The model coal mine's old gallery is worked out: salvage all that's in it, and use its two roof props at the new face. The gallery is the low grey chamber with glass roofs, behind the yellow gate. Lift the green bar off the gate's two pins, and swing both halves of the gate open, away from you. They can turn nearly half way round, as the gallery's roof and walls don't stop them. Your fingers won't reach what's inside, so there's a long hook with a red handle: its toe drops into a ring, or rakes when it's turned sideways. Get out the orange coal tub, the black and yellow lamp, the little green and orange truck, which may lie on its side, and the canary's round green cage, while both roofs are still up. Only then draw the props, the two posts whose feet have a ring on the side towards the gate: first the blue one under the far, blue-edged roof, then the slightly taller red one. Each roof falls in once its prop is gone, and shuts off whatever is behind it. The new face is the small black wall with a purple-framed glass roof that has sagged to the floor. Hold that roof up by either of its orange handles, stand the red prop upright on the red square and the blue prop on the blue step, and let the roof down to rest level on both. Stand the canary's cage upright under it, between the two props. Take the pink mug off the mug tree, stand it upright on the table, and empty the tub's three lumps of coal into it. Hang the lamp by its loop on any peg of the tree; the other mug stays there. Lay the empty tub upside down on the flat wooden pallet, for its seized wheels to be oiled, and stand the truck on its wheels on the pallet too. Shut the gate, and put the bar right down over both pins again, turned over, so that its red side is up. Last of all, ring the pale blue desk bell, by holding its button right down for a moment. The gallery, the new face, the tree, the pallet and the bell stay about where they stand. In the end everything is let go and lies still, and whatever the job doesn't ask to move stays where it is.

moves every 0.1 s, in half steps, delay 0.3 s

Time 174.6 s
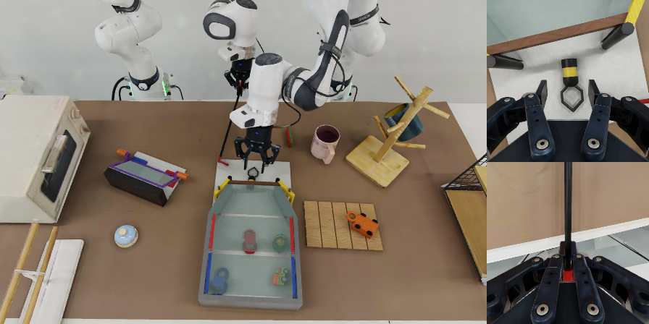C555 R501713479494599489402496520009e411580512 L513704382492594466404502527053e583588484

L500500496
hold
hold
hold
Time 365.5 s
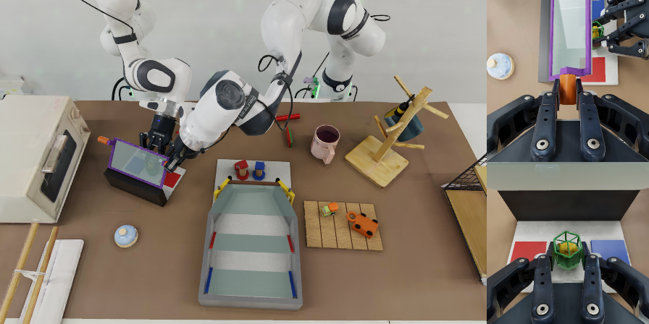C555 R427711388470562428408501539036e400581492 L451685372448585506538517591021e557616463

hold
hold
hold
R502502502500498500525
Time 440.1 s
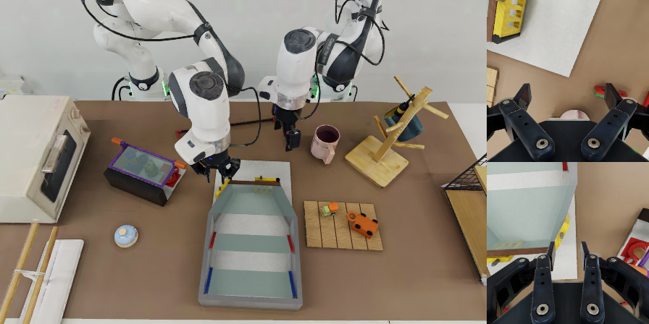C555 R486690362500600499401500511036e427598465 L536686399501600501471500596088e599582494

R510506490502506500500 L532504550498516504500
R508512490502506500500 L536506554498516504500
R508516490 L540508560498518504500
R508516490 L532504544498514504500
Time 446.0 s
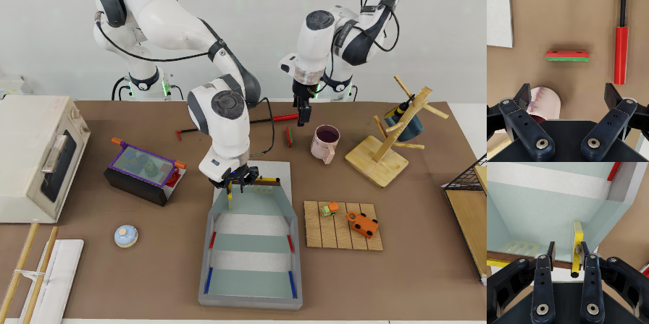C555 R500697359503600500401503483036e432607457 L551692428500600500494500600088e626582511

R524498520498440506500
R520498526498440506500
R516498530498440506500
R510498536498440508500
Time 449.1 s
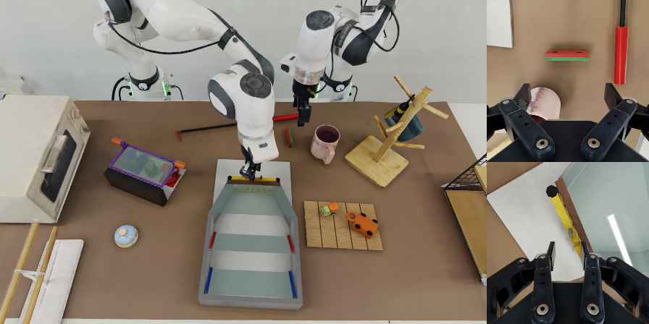C555 R513697373503600499454501411036e432604461 L551692428500600500494500600088e626582511

R490492504502500508515
R496466500502500508515
R500438494502500506500
R488414490500508506500
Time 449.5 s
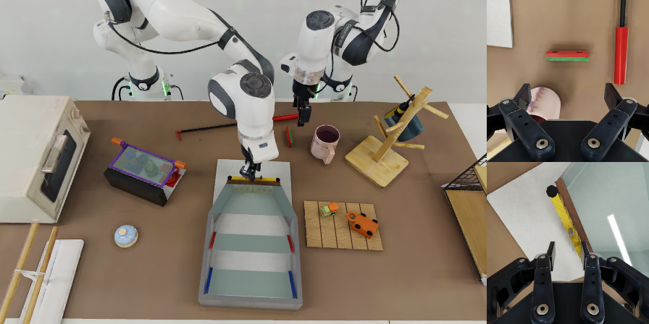C555 R513697374503600500454501411047e432603461 L551692428500600500494500600088e626582511

R478400490498514502500
R474412492498516502500
R450434496498528500500
R430454497498538498500
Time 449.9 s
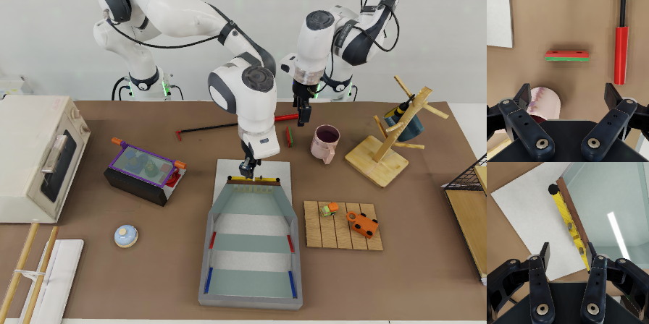C555 R511689373501600500453501412051e431602462 L551692428500600500494500600088e626582511

R434476500498536498500
R422482505498540496500 L494508498500500492500
R420480507498544494500 L486518498500500482500
R434482510498538494500 L486520498500500480500
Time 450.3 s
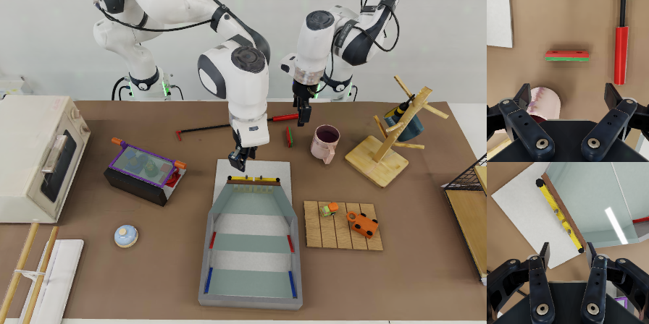C555 R503680371500600498441498419051e428598465 L551692428500600500494500600088e625582511

R426480507496540492500 L480528498500498470500
R422480503496542492500 L476532496500498462500
R428484501496540492500 L478530494500496460500
R422486495496538492500 L478532490498498460500
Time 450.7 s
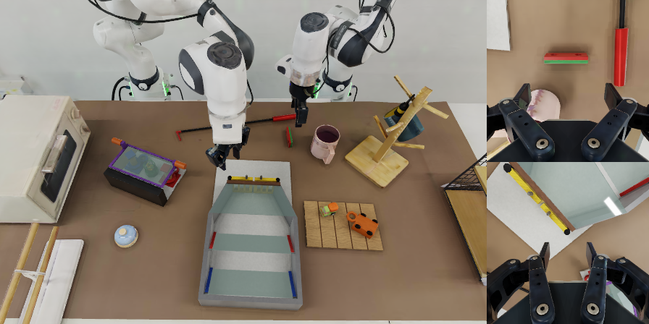C555 R492678371500600496428498431051e423593470 L549694428505600501495499600088e621581508

R420490487496538492500 L480532486496498458500
R416492483496538492500 L484530484496498458500
R438494488498530492500 L492520484494498466500
R440496482498526492500 L492518482494498466500
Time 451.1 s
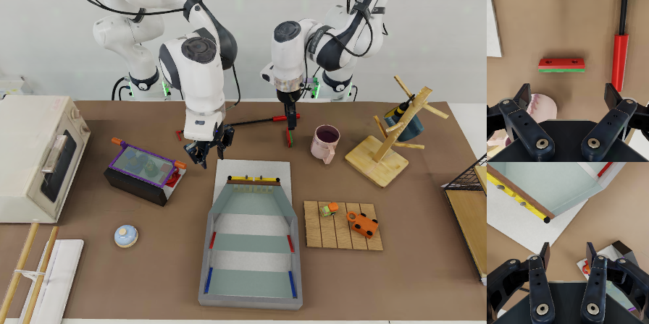C555 R479676369501600494416497445051e418589475 L544699429519598504495497600088e609580502

R440500476496524492500 L492518484494498466500
R432504465496524492500 L490520486494498462500
R446502472496520492500 L492516486492500468500
R446504468498518492500 L496518484492500472500
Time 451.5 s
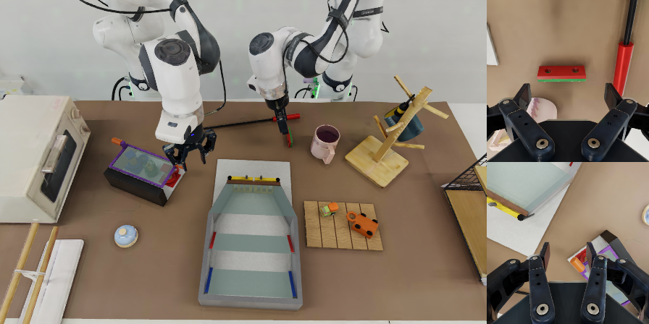C555 R468676366501600492410497456051e415588476 L541703429533594505494496600088e597582497

R444506464498516494500 L504518484492500476500
R438510456498516494500 L512518486492500478500
R452510460498514494500 L514510486492500482500
R452514454496512494500 L516508488492500486500
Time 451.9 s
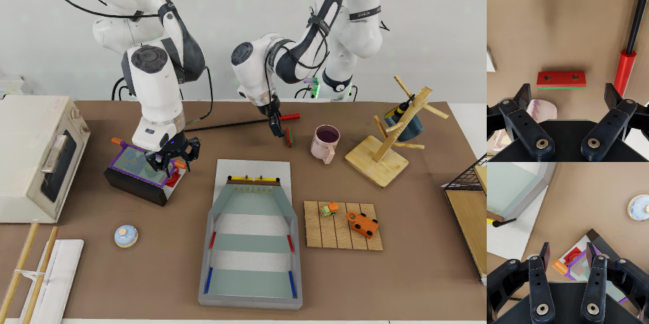C555 R457678361501600491407498464051e413587476 L538707429543590506495496600088e588584493

R450518448496512494500 L516508490492498488500
R440522442496512494500 L520508490490498490500
R454518450498510494500 L520506490490500490500
R450516444498510494500 L518504490490500492500
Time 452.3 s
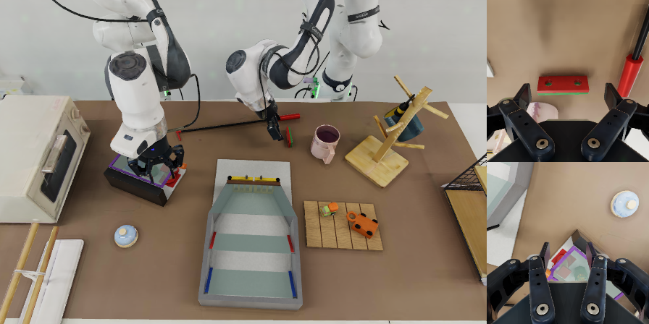C555 R446680355500599490404497472051e411588474 L539710428546588506494496600088e584585491

R450514440498510494500 L516502490492500492500
R443514430496512494500 L514500490492500492500
R456512436498508494500 L514500490492500494500
R452514434498508494500 L514498490490500494500
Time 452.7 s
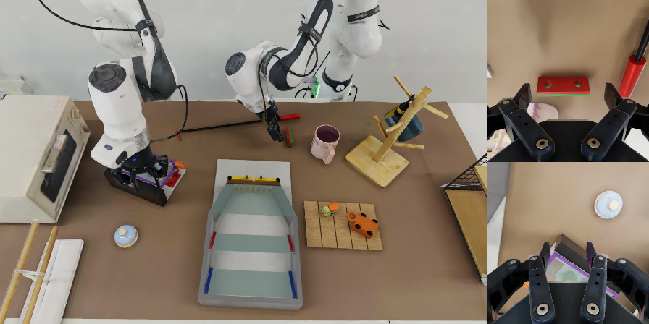C555 R436683351500599489403498477051e410589471 L540711428547588506494496600088e583585491

R451514430496510494500 L514498490490500494500
R445514428496510496500 L514498490490500494500
R454512434496508496500 L514498490492500494500
R460510438496508496500 L514498490492500494500
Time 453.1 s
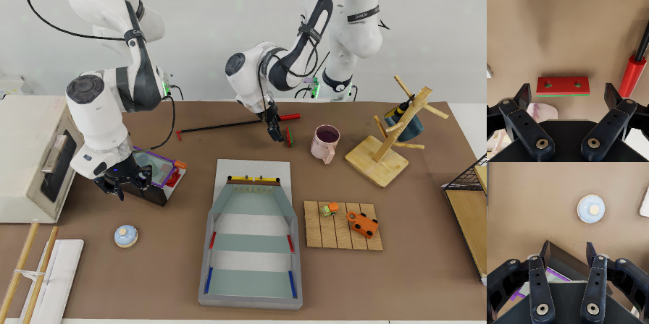C555 R428685345500599489402498482051e408591468 L540711428547588506494496600088e583585491

R470508442496506496500 L512500494494500494500
R474508446496506496500 L512500496494500494500
R478506450496504496500 L510500496494500496500
R482504454498504496500 L510500496494500496500
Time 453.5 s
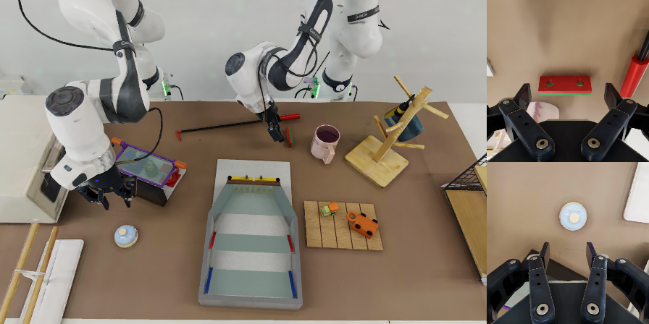C555 R419687340500599488401498486051e407594464 L540711428548588505494497600088e583585491

R486502456 L510500496494500496500
R490502460 L510500496494500496500
R492502462498502496500 L510500496494500496500
R492502466 L510500498494500496500
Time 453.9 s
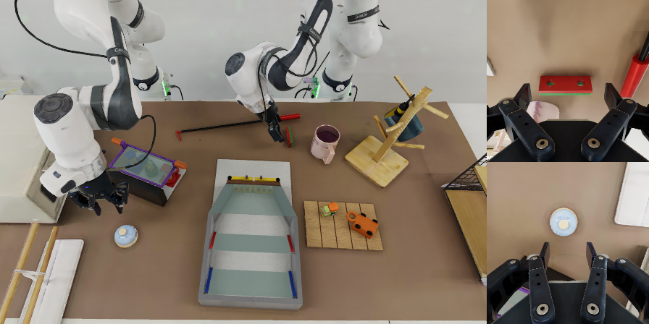C555 R415689336500599487401498489051e407595461 L540711428548588505494498600088e583585491

R492502466 L510500498494500496500
R496500468 L510500500
R500498470 L510500500
R504498474 L510502500
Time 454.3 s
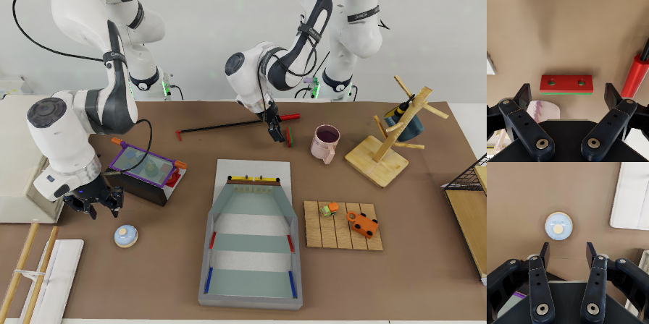C555 R412689334500599487400499490051e406596460 L540711427549587504494499600088e583585491

R506498476 L510502500
R506498478 L510502500
R506498478 L510502500
R506498478 L510502500
